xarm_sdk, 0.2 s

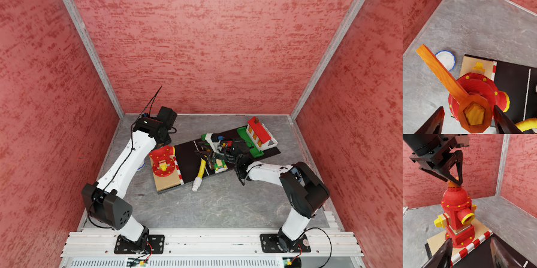R 343 60 214, 31 95 -4, 95 -31 -1, 46. L 348 250 248, 45 31 -84, 54 -84 -3, 58. Camera -119 58 886, 63 -1 -78, -1 -100 1
right.set_servo_cartesian([342.8, 59.8, 214.3, -169.7, -87.8, 61.8])
right.set_gripper_position(417)
left.set_servo_cartesian([348.1, 249.7, 247.6, -178.3, -33.2, 31.7])
left.set_gripper_position(528)

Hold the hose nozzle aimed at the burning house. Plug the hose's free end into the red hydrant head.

right.set_servo_cartesian([343.0, 60.1, 214.0, -169.1, -87.7, 61.2])
right.set_gripper_position(416)
left.set_servo_cartesian([351.0, 247.0, 246.6, -178.9, -33.4, 31.7])
left.set_gripper_position(530)
